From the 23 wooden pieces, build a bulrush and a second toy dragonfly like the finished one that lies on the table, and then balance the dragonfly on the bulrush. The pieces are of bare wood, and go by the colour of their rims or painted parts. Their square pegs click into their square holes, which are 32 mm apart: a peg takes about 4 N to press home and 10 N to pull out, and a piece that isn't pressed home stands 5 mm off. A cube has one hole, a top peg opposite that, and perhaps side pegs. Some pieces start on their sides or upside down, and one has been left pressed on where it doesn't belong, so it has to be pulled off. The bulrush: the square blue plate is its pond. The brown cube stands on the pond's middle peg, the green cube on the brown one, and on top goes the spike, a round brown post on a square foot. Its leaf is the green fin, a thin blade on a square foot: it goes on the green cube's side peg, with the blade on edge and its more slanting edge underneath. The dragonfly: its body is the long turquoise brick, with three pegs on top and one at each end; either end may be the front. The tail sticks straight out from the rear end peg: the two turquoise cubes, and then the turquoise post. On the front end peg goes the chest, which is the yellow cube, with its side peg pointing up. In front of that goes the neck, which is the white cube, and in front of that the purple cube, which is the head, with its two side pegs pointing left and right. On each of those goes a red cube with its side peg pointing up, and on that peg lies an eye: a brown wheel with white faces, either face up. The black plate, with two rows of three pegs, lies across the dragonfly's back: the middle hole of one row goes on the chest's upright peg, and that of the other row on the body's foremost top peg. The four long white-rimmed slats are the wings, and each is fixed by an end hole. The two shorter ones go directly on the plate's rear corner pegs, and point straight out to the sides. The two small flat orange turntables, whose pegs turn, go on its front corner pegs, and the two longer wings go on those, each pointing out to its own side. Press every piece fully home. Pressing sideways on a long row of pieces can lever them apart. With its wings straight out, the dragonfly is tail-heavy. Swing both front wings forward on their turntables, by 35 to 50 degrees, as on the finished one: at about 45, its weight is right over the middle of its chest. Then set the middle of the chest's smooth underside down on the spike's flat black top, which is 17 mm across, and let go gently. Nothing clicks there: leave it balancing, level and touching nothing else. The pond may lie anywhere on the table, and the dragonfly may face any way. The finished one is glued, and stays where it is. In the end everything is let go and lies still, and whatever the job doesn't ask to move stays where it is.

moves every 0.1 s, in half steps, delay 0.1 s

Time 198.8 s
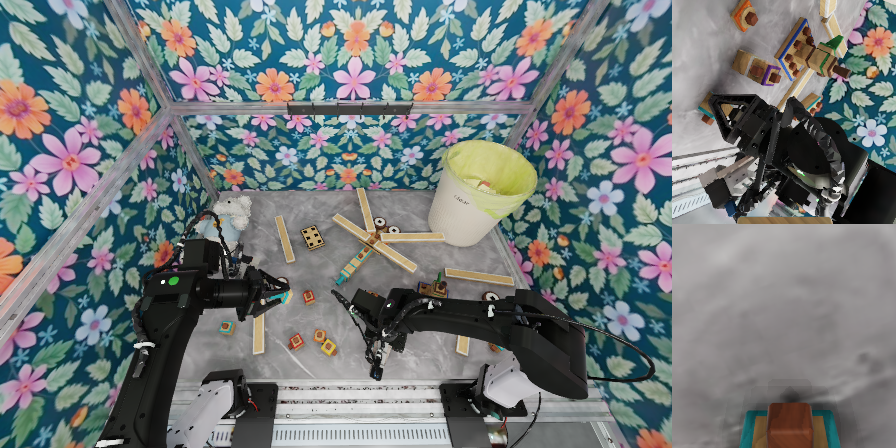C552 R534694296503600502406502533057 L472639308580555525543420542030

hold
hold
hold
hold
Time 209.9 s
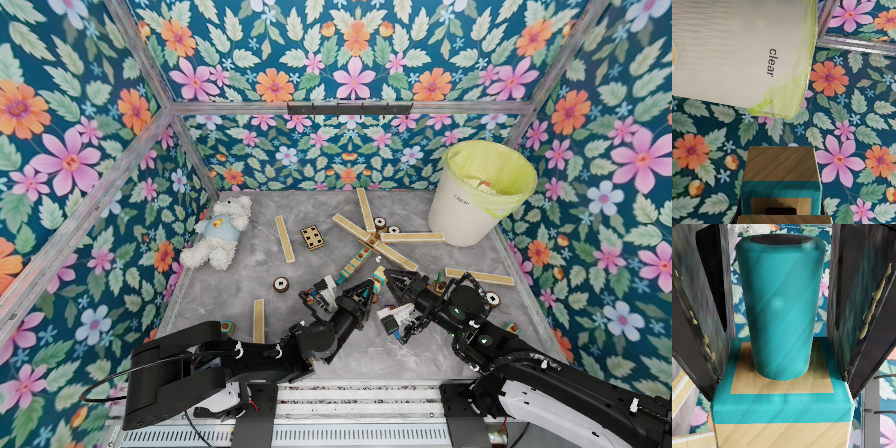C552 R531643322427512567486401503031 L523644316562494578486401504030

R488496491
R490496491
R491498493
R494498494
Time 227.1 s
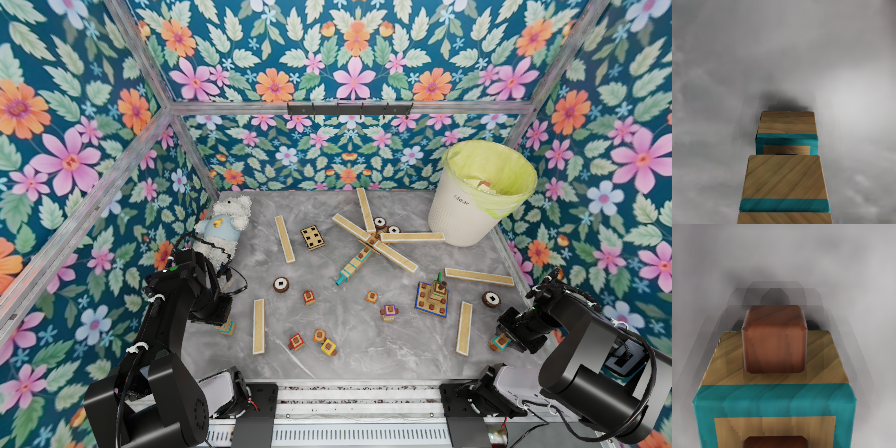C552 R622695297497600499557501418031 L420679305497600501599503490030

L501512496492498496490
L501508497
L501506497
L499504498
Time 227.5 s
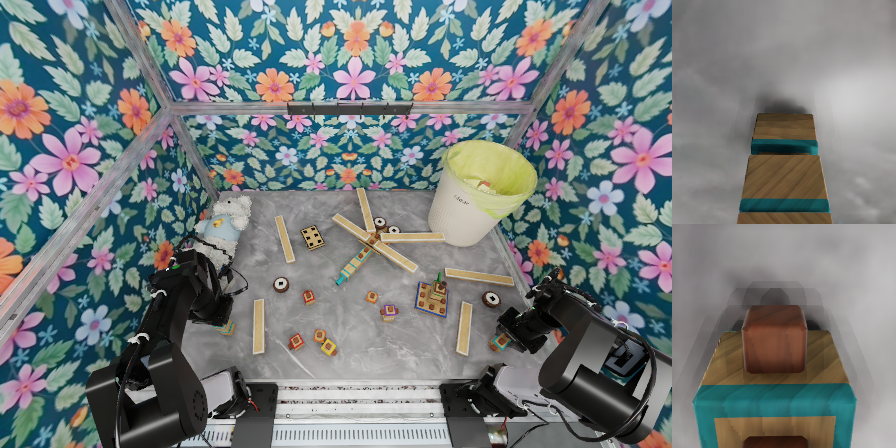C552 R622695297497600499557501418031 L420681304498600498599502490030

hold
hold
hold
hold
hold
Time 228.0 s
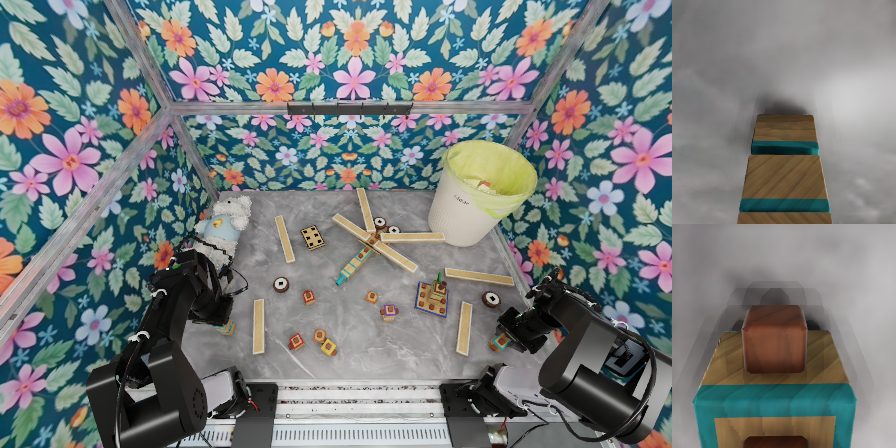C552 R622695297497600499557501418031 L420681304498600498599501490030

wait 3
L501508496
L502516495499500498490
L505522490497500497490
L507526485494502496490
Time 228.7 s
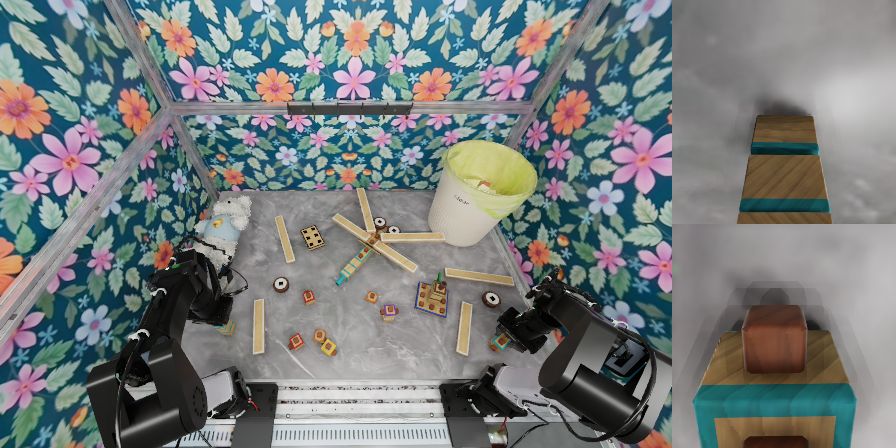C552 R622695297497600499557501418031 L420681304499600497600501490030

L507522485492502496490
L507520485493502498490
L503512490497502499490
L501502497500502500490
L500496500
L500488500503502501490
L500488500
L500488500
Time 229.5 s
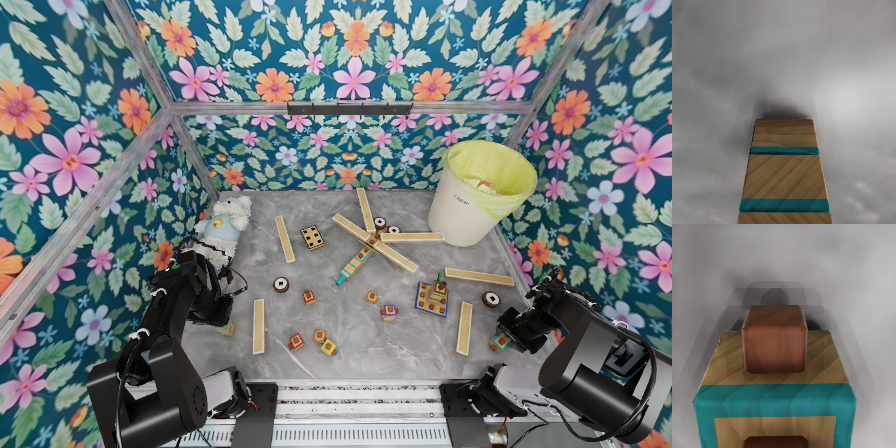C552 R622695297497600499557501418031 L420682304500600497600500491030

L499490504
L498490507
L498490507505502502490
L498490507
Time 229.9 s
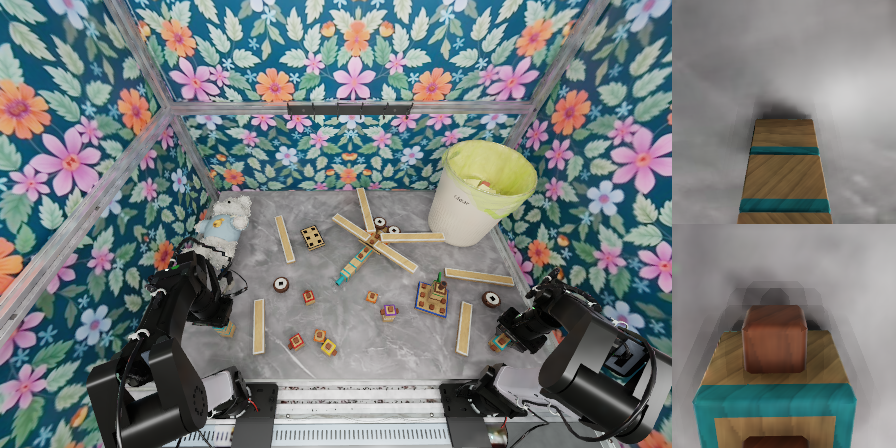C552 R622695297497600499557501418031 L420681304500600497600500491030

L499494504
hold
hold
hold
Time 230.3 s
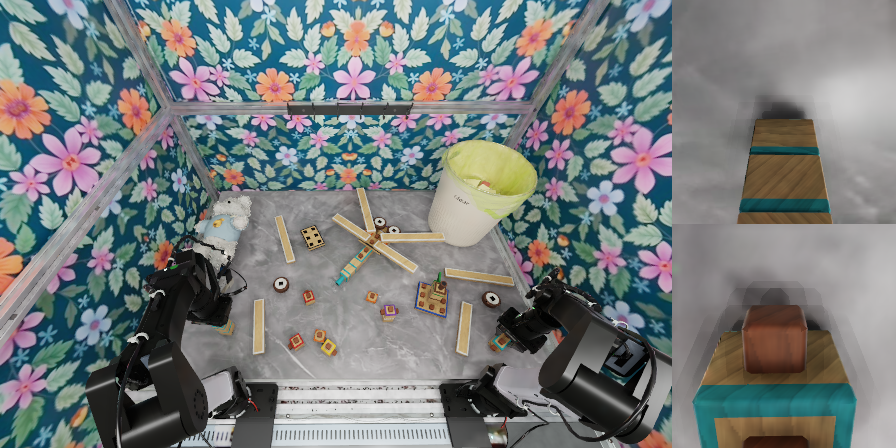C552 R622695297497600499557501418031 L420680304499600498600501490030

R491478493497496503490 L509480495499498496490
R484454484494492506490 L517458488497496491490
R479420512503470497490 L555436506508492480490
R474396541514448487490 L593428523521490469490
R451382572526412476490 L643438533532490453490
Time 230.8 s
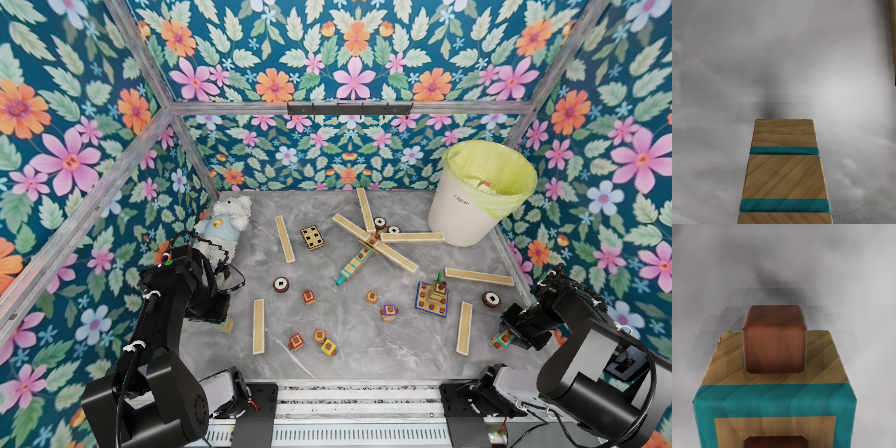C552 R622688299499600500562501422031 L422673305501600501600499490030

R435380586530390470490 L671446535540490439490
R422388585534374465490 L680450543548490430490
R420392581537366460490 L678452550552490425490
R422396574541362458490 L676446555558492418490
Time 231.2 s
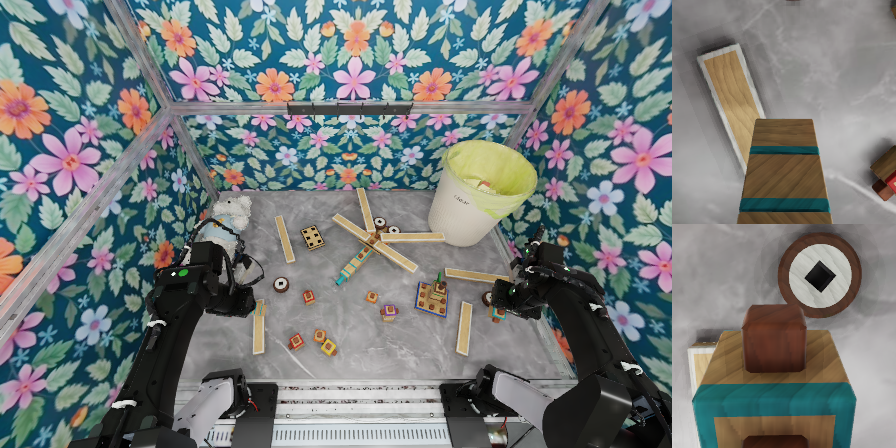C552 R611669314508597522595500468031 L446664310524594523597479485030

R422394574546360454490 L677436563566494416490
R419396577552360454490 L671426559566498416490
R411394584558360454490 L662416558566500417490
R393416588563358455490 L649410556561498421490
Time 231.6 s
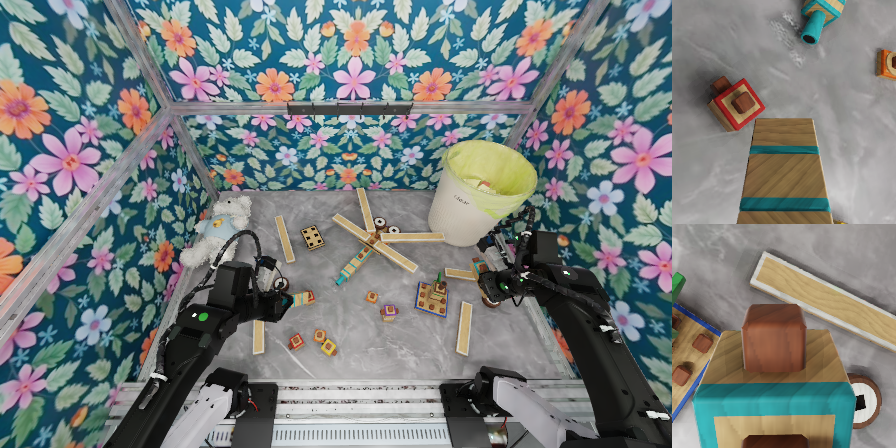C552 R599654324503589546592480533031 L472660313554571546584454472030

R379436591568356453490 L637406552559496426490
R363470582568356453490 L627412547551494433490
R355498570566358454490 L620420541545494440490
R348528555558366459490 L609436534535494450490
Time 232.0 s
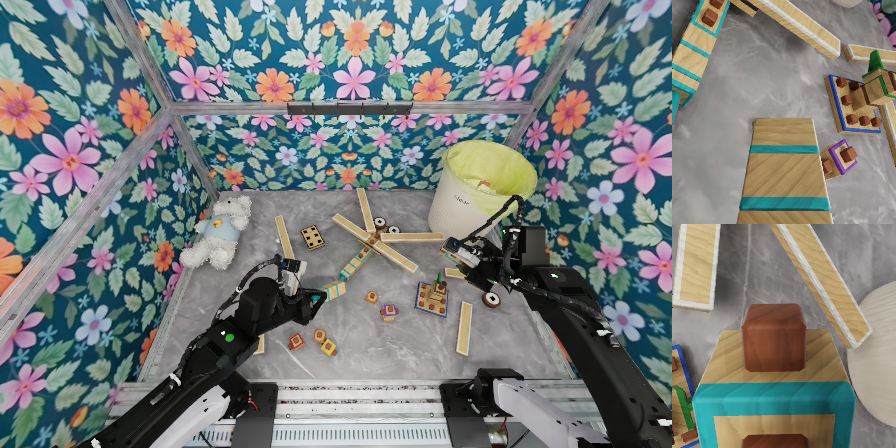C552 R585648334484577562552454571031 L492655315572545553569441458030

R343542548553376463490 L601446528529494456490
R353544534541398473490 L581450525525494464490
R364540522532418482490 L569448521522496467490
R393516510525444493490 L546450518518496473490
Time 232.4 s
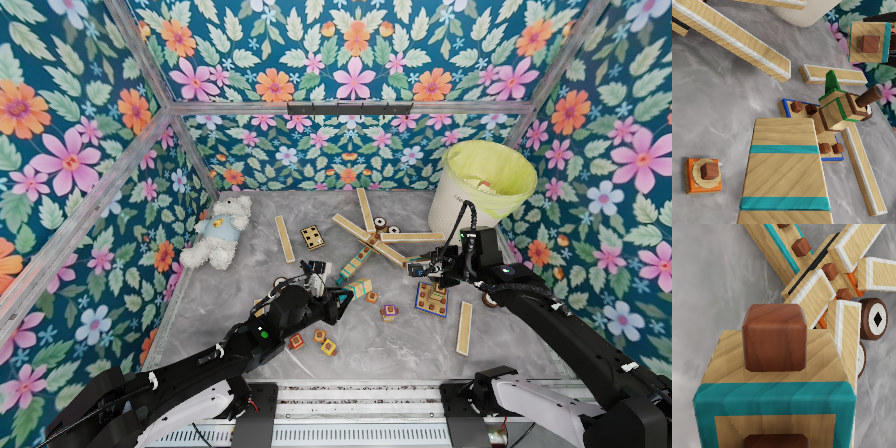C552 R560659340458573555487436576031 L510657316578532554560436452030

R416502497520462497490 L534452513515496478490
R442488491518476502490 L522450514514496478490
R458488489512486504490 L517450511512498481490
R477492493510492503490 L512456511510498482490
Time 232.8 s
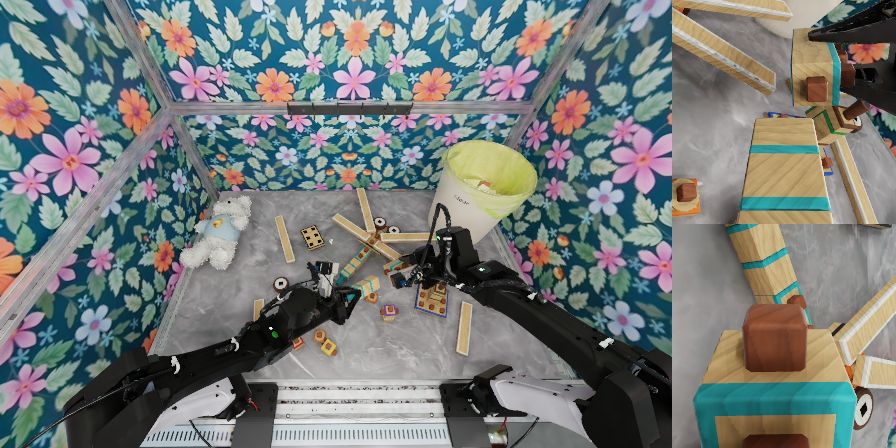C552 R547661339450571550471432567031 L514656317579528555558435450030

R488494496508496504490 L512460509509498484490
R493494498506498504490 L510462509509498484490
R493494498506498504490 L509464507508498487490
R493494498506498504490 L509466507508500487490
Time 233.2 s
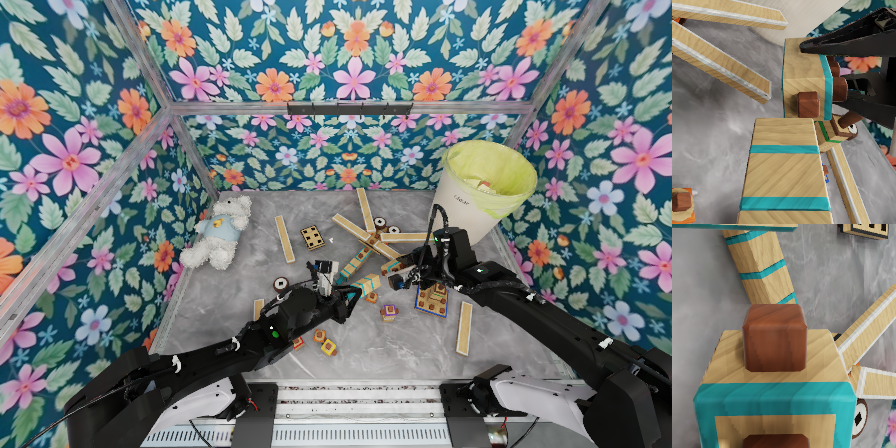C552 R546660339449570550470431566031 L515655318579525556557435450030

R493494498506498504490 L508470504507500489490
R493494498506498504490 L505480502506500492490
R493492498505498502490 L503490501
R496492499
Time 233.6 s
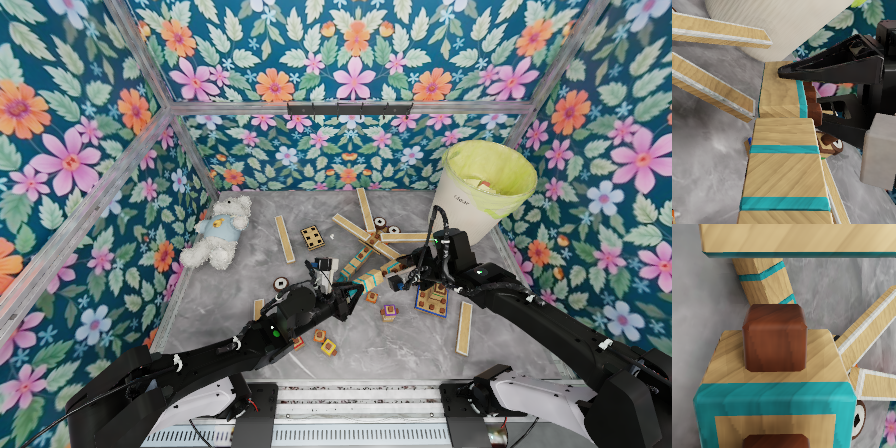C552 R546661339449569551470430565031 L516651318580520557554434448030

R496496499
L499504498
L499504498
L499506498
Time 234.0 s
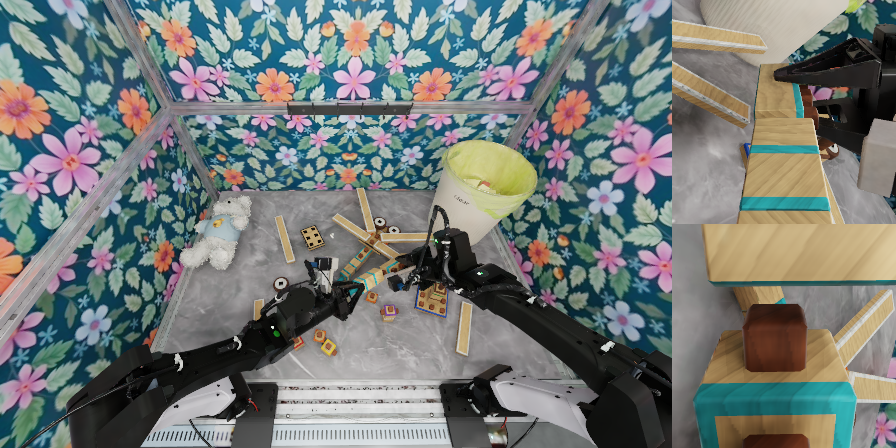C552 R545660339448568551470429563031 L516650319580518557553434447030

L497504499
L497506499
L497504499
L497504499
L497506499
R502496499499506498490 L497504499
R502492499499510496490 L498504501
R497486497501510496490
R495480498501508497490
R498480501
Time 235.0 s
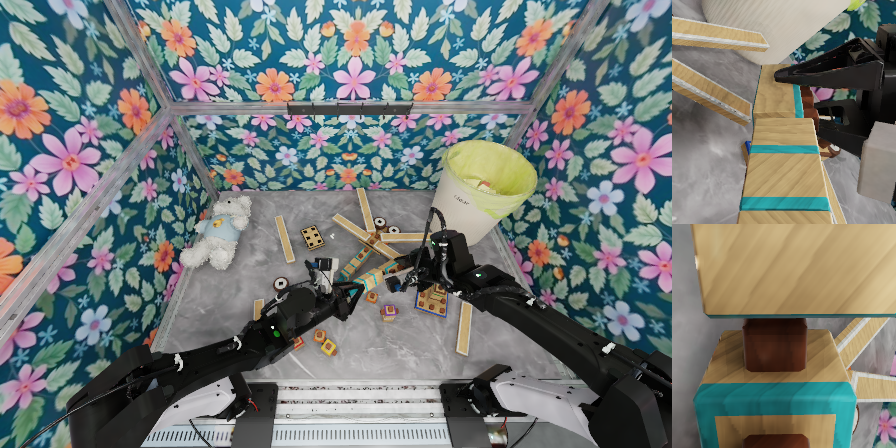C552 R544660338450569552470429564031 L516651319580519557553434448030

R502480506
R503480508
R501480508
R501480508
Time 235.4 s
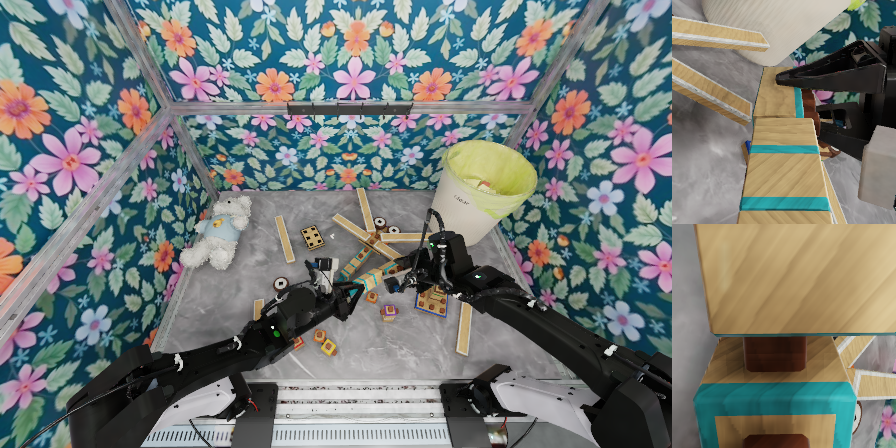C552 R544660337451570553471430565031 L516651318580519557553434448030

R501480508
R500482506
R501490504
R503496501
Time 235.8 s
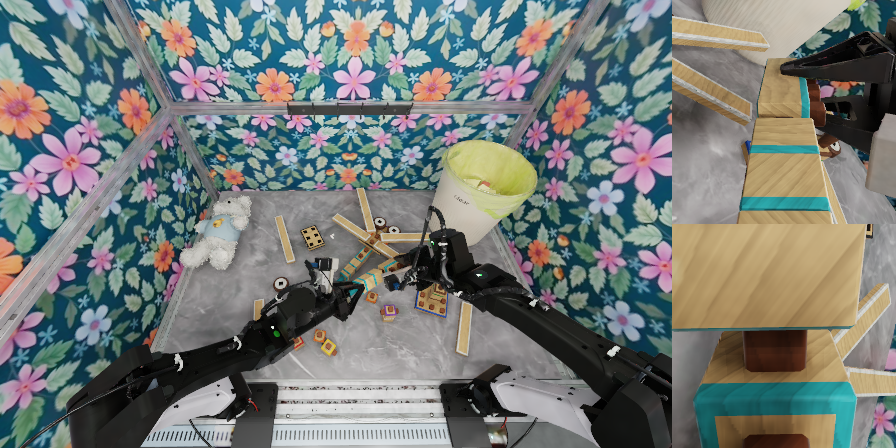C552 R544658338451569554471429564031 L516651318580519557553434448030

hold
hold
hold
hold
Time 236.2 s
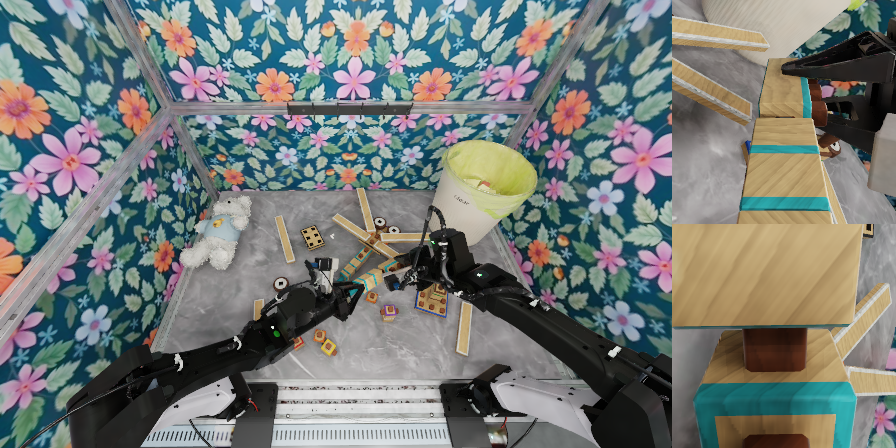C552 R544657338452569554471429565031 L516651318580519557553434448030

R500500500
R497502499
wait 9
R499504498
R501506497
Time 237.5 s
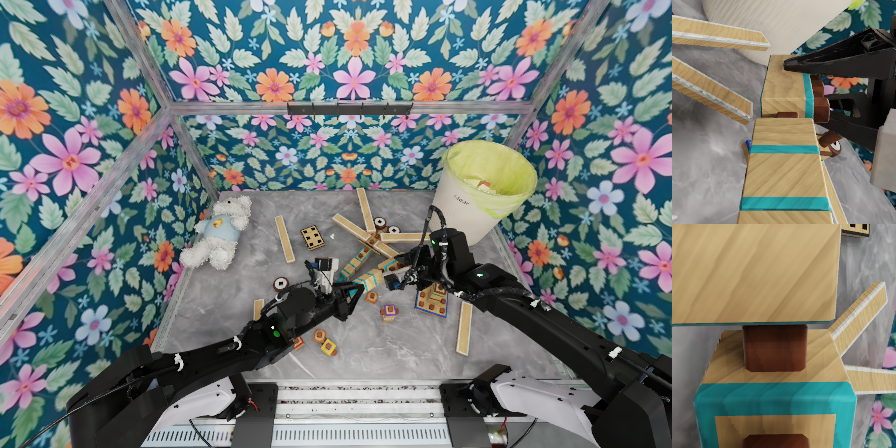C552 R544657338451568554472429564031 L516651318580519557553434448030

R501506497
R501506497
hold
hold
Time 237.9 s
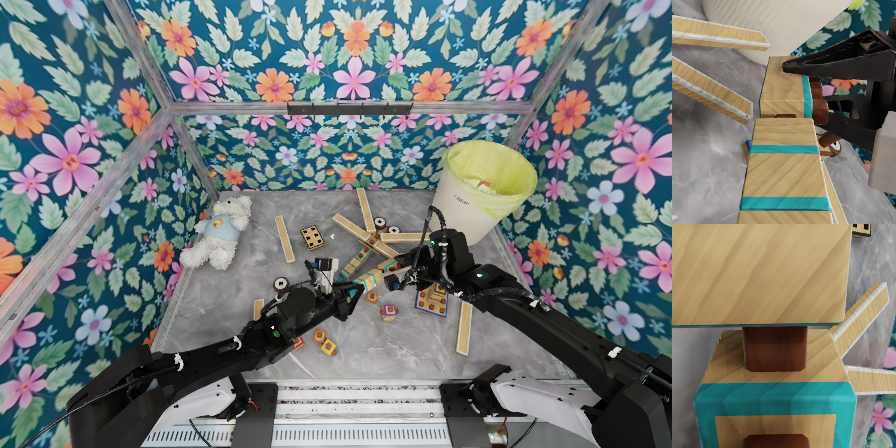C552 R544658338451569554471429564031 L516651318580519557553434448030

hold
R500502500
R499504498
R499504498
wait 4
R492498494500498500490
R484500491500496500490
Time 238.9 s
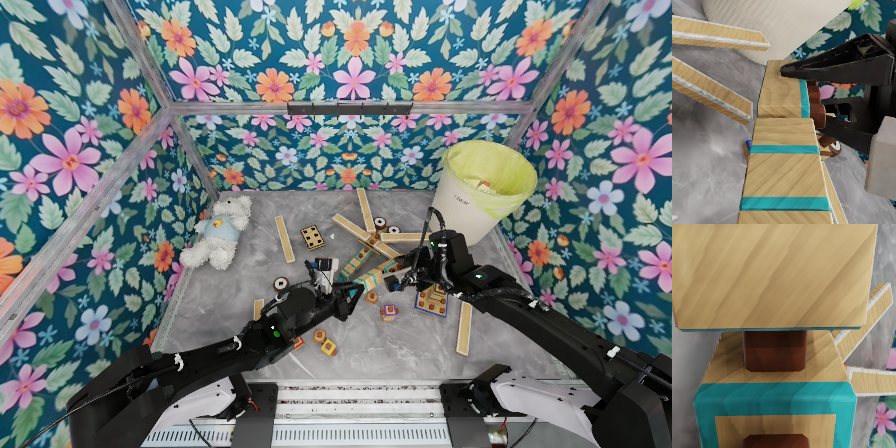C552 R544658338451569554471429564031 L516651318580519557553434448030

R482498490500494500490
R483500489498494501490
R491500493
R491500493
